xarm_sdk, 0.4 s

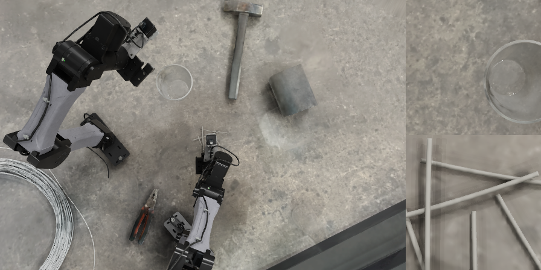R 255 -47 17, 33 43 -84, 78 -63 -2, 16. L 274 273 313, 45 1 -89, 0 -100 0, 92. Camera 241 -27 1134, 3 4 -100, 76 -65 0
right.set_servo_cartesian([254.7, -46.8, 16.5, -179.0, -33.0, 50.3])
right.set_gripper_position(148)
left.set_servo_cartesian([274.2, 273.0, 312.6, -179.7, -27.0, 0.1])
left.set_gripper_position(850)

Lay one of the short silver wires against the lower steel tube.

right.set_servo_cartesian([256.0, -47.1, 12.3, -179.0, -33.4, 50.5])
right.set_gripper_position(150)
left.set_servo_cartesian([274.1, 273.0, 312.6, -179.7, -27.0, 0.1])
